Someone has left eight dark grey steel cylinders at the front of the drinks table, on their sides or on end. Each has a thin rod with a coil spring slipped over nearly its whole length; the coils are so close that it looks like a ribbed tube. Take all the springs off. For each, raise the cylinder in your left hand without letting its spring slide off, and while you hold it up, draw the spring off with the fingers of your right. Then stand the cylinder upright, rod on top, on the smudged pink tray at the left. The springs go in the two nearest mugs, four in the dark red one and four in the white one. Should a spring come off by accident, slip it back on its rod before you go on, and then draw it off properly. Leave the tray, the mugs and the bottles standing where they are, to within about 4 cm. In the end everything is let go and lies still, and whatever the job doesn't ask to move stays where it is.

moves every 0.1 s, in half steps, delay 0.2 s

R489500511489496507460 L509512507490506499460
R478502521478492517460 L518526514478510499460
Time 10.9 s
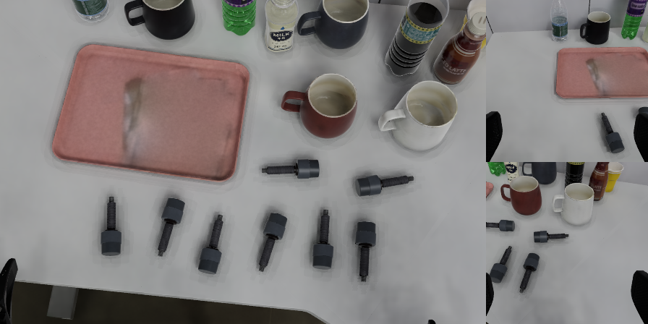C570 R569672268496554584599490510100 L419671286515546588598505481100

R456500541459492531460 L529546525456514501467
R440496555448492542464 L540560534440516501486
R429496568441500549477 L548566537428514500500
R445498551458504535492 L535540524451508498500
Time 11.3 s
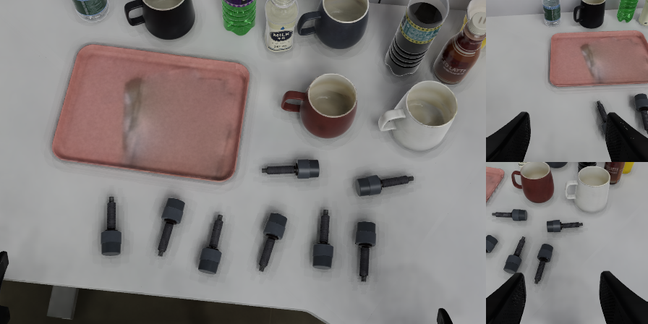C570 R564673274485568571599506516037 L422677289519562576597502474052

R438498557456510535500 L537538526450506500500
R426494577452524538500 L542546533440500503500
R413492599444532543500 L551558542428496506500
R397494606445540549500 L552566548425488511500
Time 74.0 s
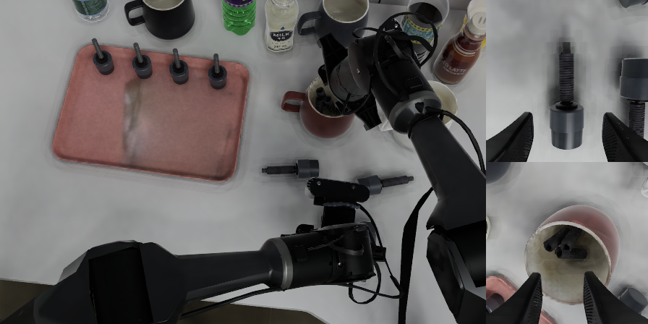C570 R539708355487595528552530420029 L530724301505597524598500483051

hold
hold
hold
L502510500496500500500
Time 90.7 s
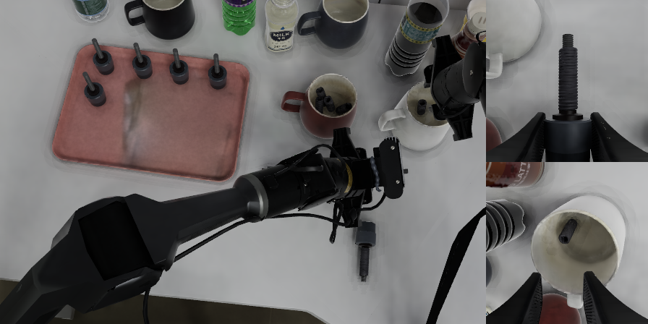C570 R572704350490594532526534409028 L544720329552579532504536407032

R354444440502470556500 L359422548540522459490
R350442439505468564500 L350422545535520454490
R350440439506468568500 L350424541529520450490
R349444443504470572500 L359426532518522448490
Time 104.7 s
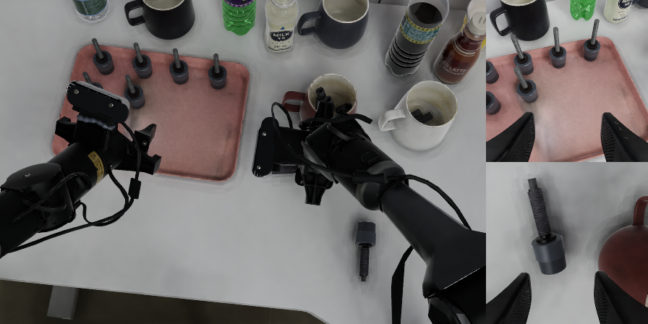C570 R524717335504596526500474597044 L460696339531567568590503457049

R490530499500492498500
R490516497
R489514495
R489514495
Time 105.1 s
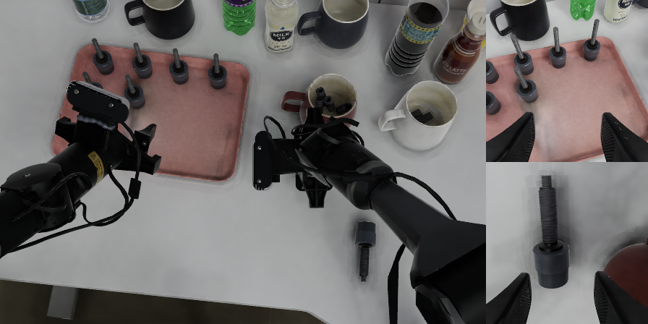C570 R524722336505596526494474596044 L460696339531567568590503457049

R489514495
R491512495
R496506496
hold
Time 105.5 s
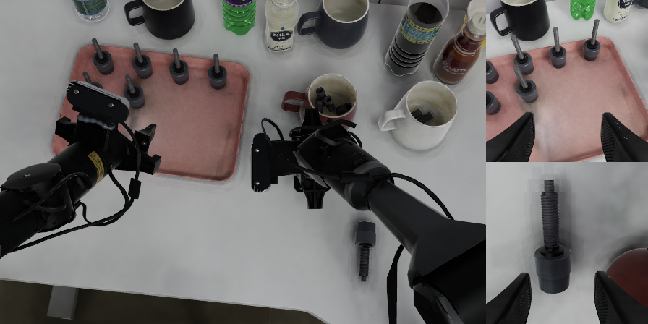C570 R523723335505596526493474596044 L460696339531567568590503457049

hold
hold
R500512502
R500526504
R500536504
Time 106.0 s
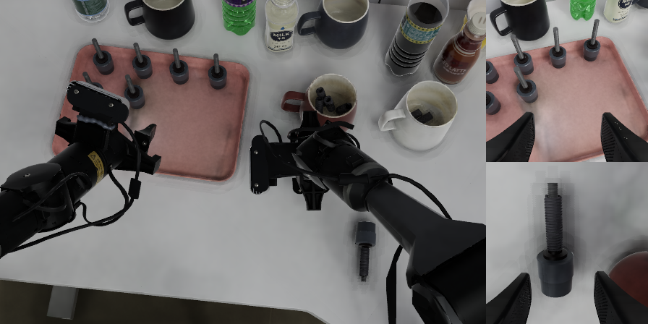C570 R522724335504596526492474596044 L460696339531567568590503457049

R502540504
R503536506
R505532506
R505520506500502502474
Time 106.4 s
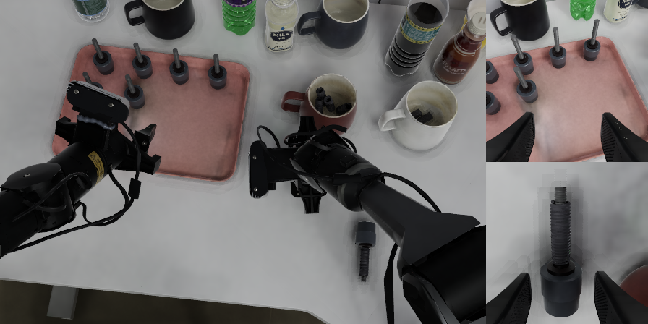C570 R522730335504597526491475596044 L460696339531567568590503457049

R504508504500502502474
R504502504500502500487
R504502502500502500488
R504502502500502500488
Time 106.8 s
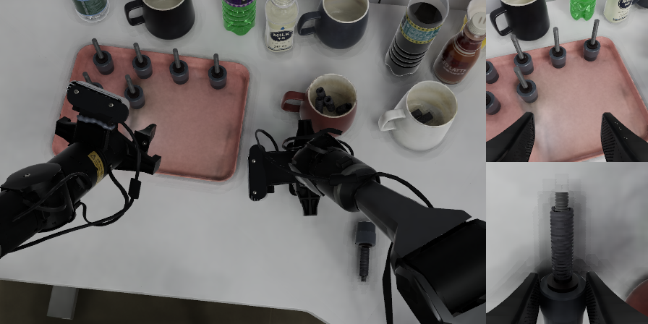C570 R522732336504596526490474596032 L460696339531567568590503457049

R504502502
R504502502
R504484502500508500490
R504466502498514502490
R502462496494538505490
R499460494495560507490
R491458491497578510490
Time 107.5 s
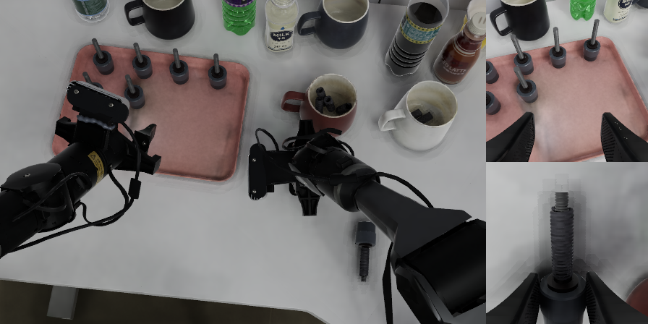C570 R523732335506597524497476597032 L460696339531567568590503457049

R482460486497584510490
R478466480499584506490
R479470478500584502490
R483480476500586498490
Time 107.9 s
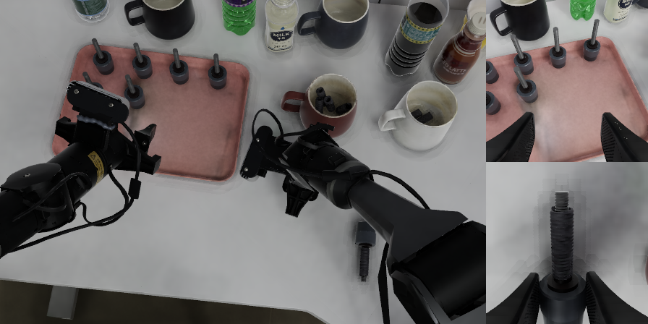C570 R523729333512598516541480589032 L460696339531567568590503457049

R485488478501586494490
R490492483503578492490
R493494491505568491490
R496498496505546493490
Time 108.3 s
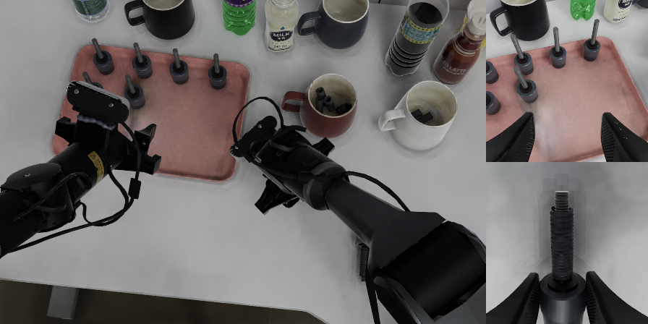C570 R523730329521598508577479560032 L460696339531567568590503457049

R496502500506528495490
R496506502504512498490
R494508505504504500490
R493500507
